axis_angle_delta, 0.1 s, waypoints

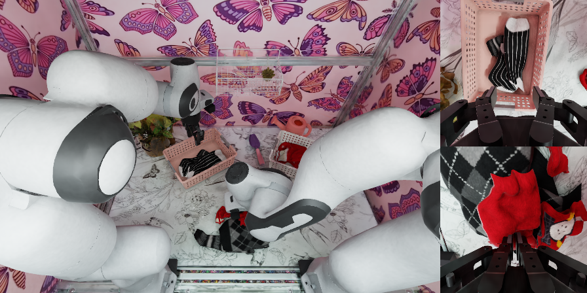R 198 -89 87, 4 -34 -94, 99 10 0, 4. L 457 172 231, 0 0 -100, -79 -61 0, 50. Camera -136 61 890, 64 1 -77, 1 -100 0

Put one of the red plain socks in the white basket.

right position: 0.8 -1.0 6.3; rotation: 0.17 0.98 -0.07 0.4; gripper: 0.0
left position: 0.0 0.0 0.0; rotation: 0.82 0.57 -0.01 0.3; gripper: 5.0
